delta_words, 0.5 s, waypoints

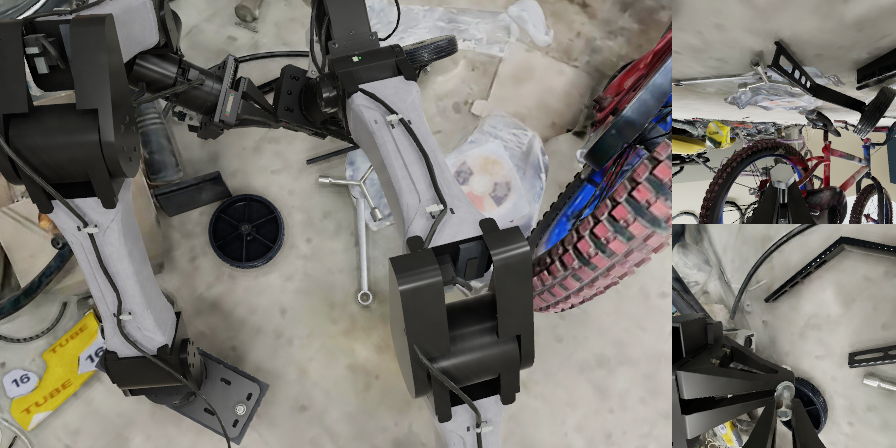R -63 687 332, -50 83 24, 85 53 -6, 12. L -87 716 338, 83 53 -14, 16 1 99, 7. Camera 851, 0 97 26, 100 0 0

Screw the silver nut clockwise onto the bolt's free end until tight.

R left 2 tipaway 0 close 12 L left 2 down 3 cw 1 tipleft 1 close 7
